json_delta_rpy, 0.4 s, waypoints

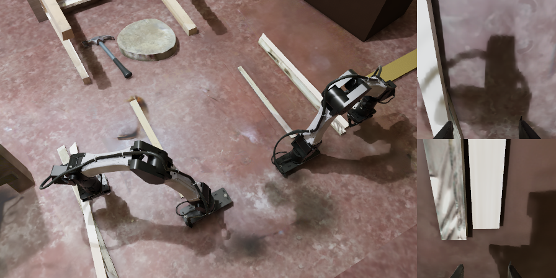R 3 -518 61, 0 0 -100, 2 -100 0, 36. L 210 557 92, 0 -1 -100, -10 -99 1, 57. Camera -378 419 1292, 44 -24 -87, -49 -87 0

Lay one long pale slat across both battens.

{"right": {"position": {"x": -5.7, "y": -0.2, "z": 0.8}, "rotation": {"roll": -0.1, "pitch": 0.2, "yaw": 0.6}}, "left": {"position": {"x": -24.8, "y": 54.5, "z": -6.7}, "rotation": {"roll": 0.9, "pitch": -0.3, "yaw": -2.1}, "grip": 0.61}}
